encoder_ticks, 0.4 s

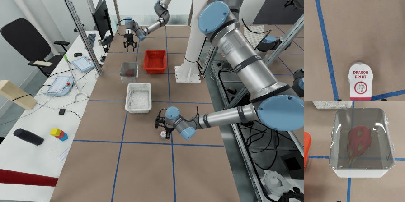R joints 54 -50 70 -45 141 -21, 633 -169 178, 1 49 -87, 100 -2 0, 70. L joints -51 -57 -101 -148 -124 -39, 244 748 89, 0 0 -100, -21 -98 0, 60. Camera 337 1120 1022, 3 -58 -81, -100 -3 -2
2668,1481,2839,1539,3648,1812,70,1473,1405,902,366,641,1602,60

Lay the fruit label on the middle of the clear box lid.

2668,1481,2839,1539,3648,1812,70,1494,1387,929,345,654,1575,60
